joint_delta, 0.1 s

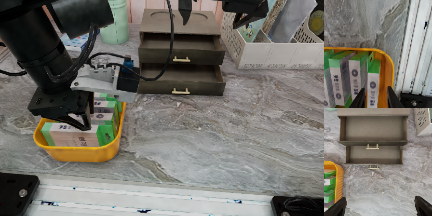R joints 50 84 84 -66 19 42, 255 -82 231, 48 9 -87, 9 -99 -6, 91. L joints -61 63 46 -61 0 24, 98 124 113, 10 -19 -98, -99 -9 -9, 30. Camera -163 -16 397, 73 3 -69, 7 -100 3

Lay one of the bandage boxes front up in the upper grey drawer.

L504505498498500512499
